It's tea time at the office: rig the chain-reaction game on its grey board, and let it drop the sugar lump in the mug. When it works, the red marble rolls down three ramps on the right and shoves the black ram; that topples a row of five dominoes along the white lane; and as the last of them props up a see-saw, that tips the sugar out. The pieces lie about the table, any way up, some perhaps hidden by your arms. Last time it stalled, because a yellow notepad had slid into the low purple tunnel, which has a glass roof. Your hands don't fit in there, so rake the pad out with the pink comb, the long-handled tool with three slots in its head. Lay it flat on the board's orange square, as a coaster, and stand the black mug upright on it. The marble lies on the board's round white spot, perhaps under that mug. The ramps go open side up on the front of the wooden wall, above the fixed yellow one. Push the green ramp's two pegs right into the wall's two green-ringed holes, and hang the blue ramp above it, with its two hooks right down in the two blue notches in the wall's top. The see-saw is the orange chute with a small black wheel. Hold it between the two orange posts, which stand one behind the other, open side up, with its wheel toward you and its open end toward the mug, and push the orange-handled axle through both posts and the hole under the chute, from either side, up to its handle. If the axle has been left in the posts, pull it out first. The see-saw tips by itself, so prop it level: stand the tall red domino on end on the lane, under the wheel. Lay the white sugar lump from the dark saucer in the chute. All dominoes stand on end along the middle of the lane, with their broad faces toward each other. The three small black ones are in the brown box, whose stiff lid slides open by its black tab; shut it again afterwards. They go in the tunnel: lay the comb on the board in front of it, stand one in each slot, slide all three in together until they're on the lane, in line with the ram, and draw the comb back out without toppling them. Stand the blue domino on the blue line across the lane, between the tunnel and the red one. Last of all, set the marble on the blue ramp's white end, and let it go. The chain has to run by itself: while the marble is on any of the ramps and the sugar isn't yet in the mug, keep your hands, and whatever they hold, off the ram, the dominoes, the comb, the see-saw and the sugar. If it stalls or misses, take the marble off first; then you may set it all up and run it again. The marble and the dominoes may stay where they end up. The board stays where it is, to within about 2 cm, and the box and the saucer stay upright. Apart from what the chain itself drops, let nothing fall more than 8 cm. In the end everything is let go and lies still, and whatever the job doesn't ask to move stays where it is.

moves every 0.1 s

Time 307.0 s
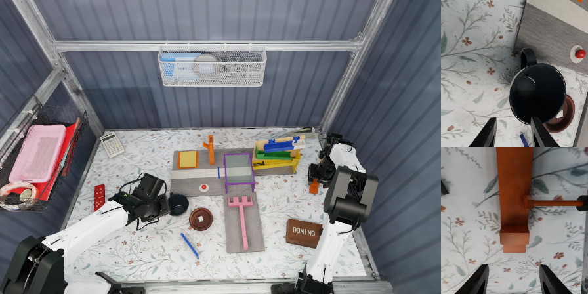C551 R601722374501600500596499473052 L449712344514591539593474527035

hold
hold
R499500499
R499500499
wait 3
L499507505500501501500
L498513509501502501500
L498515511501503501500
L499513511502503500500
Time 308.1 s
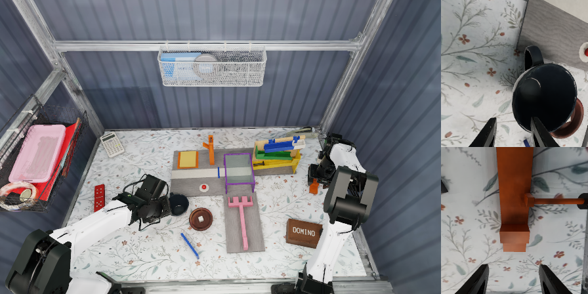C551 R601722373501600500596499473052 L449716345512592537594477527035

L500508513504502499500
L501506513504501498500
L501504511503501499500
L501504509
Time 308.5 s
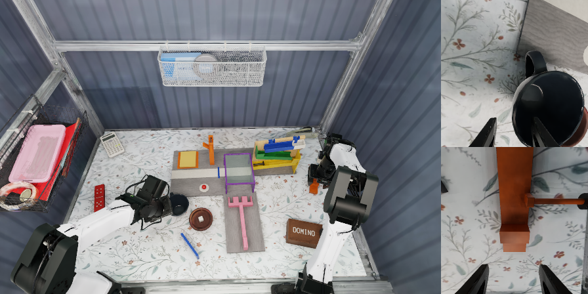C551 R601722373501600500596499473052 L450719347513592538594476526035

L500505507
L500506506501501499500
L499507505
L499504505
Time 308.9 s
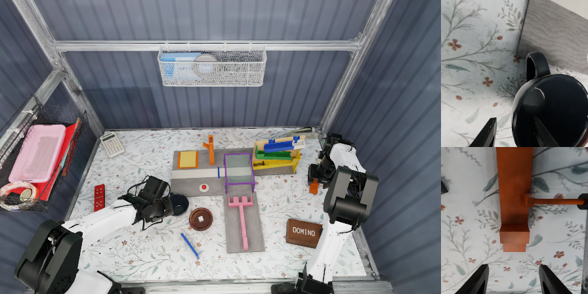C551 R601722373501600500596499473052 L450721348513592538594476526035

L499501504
L499499504
L500499504
L499499503
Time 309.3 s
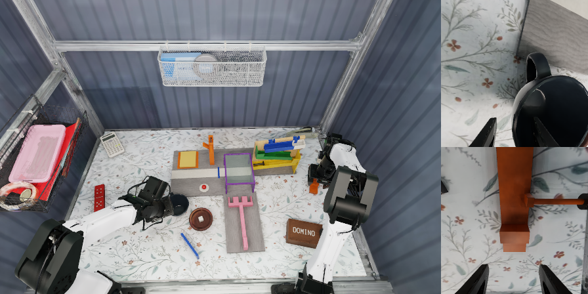C551 R601722373501600500596499473052 L450722348513591538594476526035

L499499503
L499499503
L499499503
L499499503
L499499503
L500499502
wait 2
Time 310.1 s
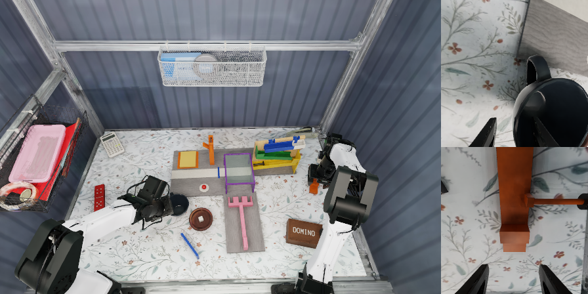C551 R601722373501600500596499473052 L449721349513591539594476525035

hold
hold
L500500501499500500465
L500500501499500500465
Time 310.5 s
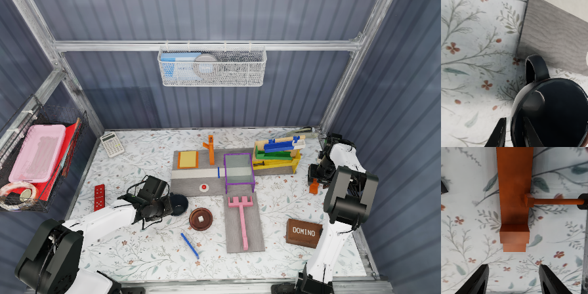C551 R601722373501600500596499473052 L450721349514591539594475525012

L500500501499500500486
L501499500500500500492
L501499500500500500492
L501499500499500500492
L501485499
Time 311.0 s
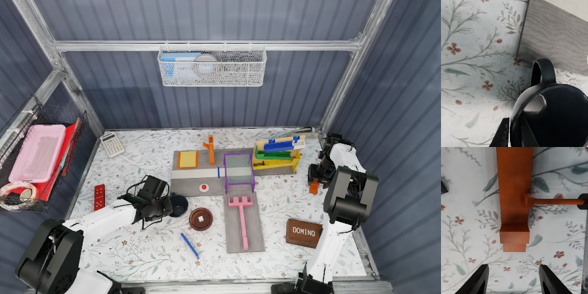C551 R601722373501600500596499473052 L449722349514591538594476525009

L501470498
L501464500
L503460505501499499492
L505459522504497497492
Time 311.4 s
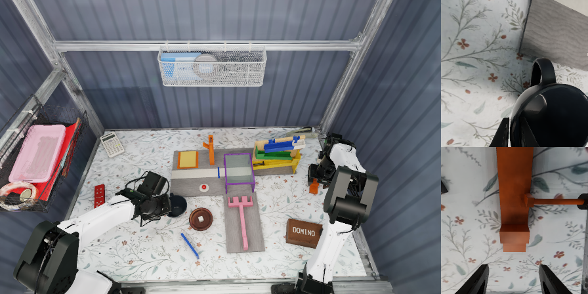C551 R601722373501600500596499473052 L449718347511594533594480526009

L506460535505494496492
L505465540506493496492
L503473544505492497492
L501479544504491498492
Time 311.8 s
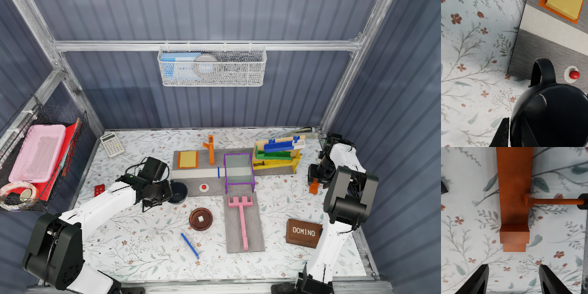C551 R601722373501600500596499473052 L450710358511593536593478530009

L500480546504491499492
L501478549505490499492
L501475551505490499492
L500475548505490499492
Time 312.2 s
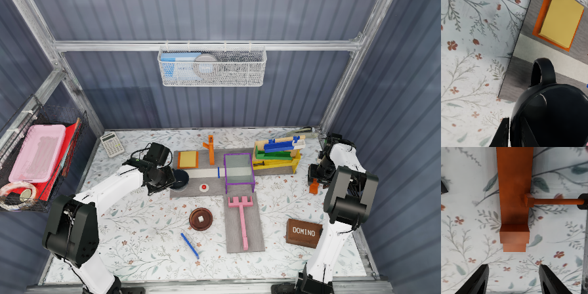C551 R601722373501600500596499473052 L450708372508593536591478536009

L500475548505490498492
L499476546505490499492
L500477545504490499492
L500476546505490499492
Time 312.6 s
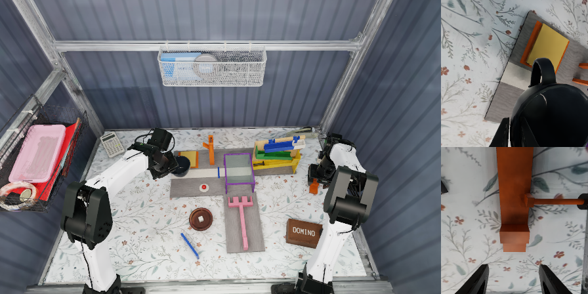C551 R601722373501600500596499473052 L451705385506593537588477542009

L499476547505490499492
L498476546505490499492
L500479547507490499492
L502483546508490499492
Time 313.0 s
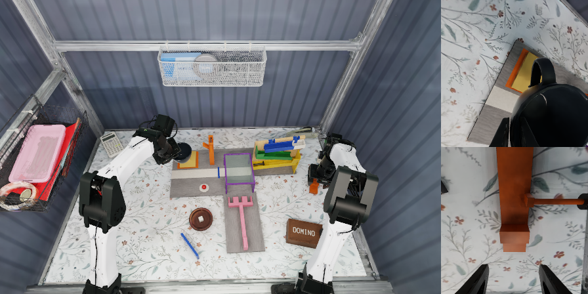C551 R601722373501600500596499473052 L452702400505591540584475548009

L503486542509491500492
L502487532508493500492
L501493518505495500492
L502497508503496500492
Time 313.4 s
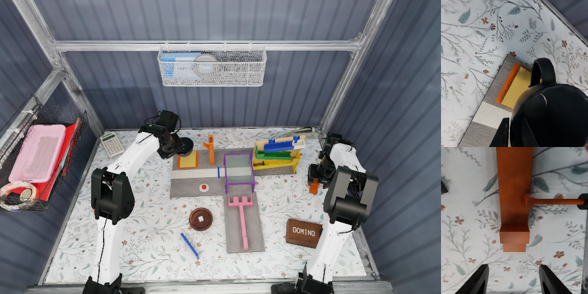C551 R601722373501600500596499473052 L453705407503591542583475550009

L503499505503497500492
L504500506503497500492
L504502505503497501492
L504502506503498500492
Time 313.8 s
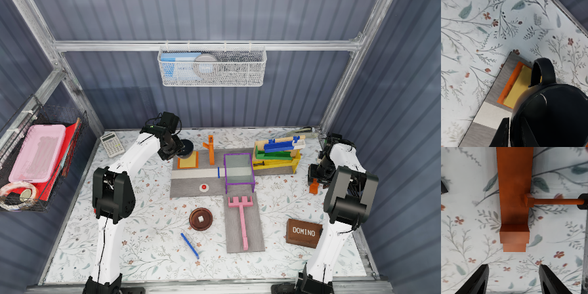C551 R601722373501600500596499473052 L453708407502592540583476551009

L504502506503498501492
L505501506504498500492
L506500507504498500492
L506499506504498500492
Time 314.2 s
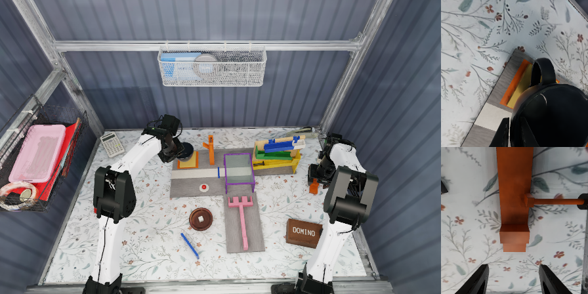C551 R601722373501600500596499473052 L453711406501593538583478552009

L506494507505498500492
L506492507505498500492
L506491507505498500492
L506491508505498500492
L506491508506498500492
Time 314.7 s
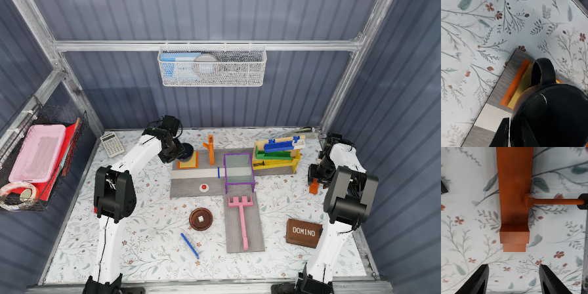C551 R601722373501600500596499473052 L453712406501593537583478552009

L506491507505498500492
L506490508506498500492
L506489507505498500492
L506489507505498500492
L506489507505498500492
L506489507505498500492
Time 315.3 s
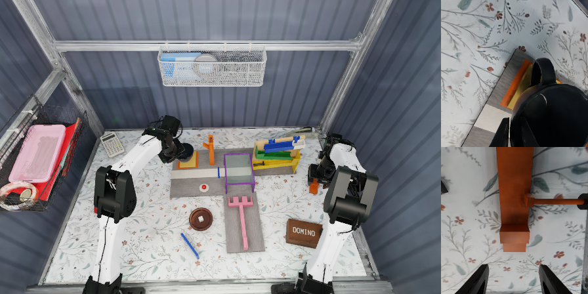C551 R601722373501600500596499473052 L453712406501593537583478552009

L506489507505498500492
L506490507505499499492
L505490507505499499492
L502491507504499499492
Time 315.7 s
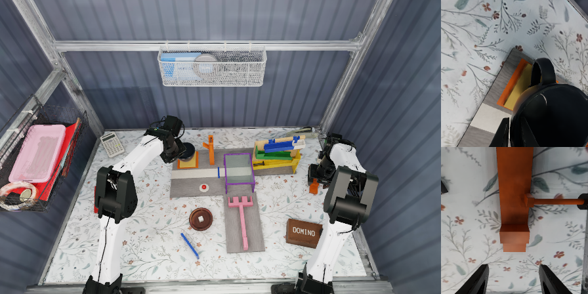C551 R601722373501600500596499473052 L454712406500592539582478552009

L500491506504499499492
L500492505503499499492
L500492505503500499492
L500492504
L500492504
L500492504
L500492504
L500492504
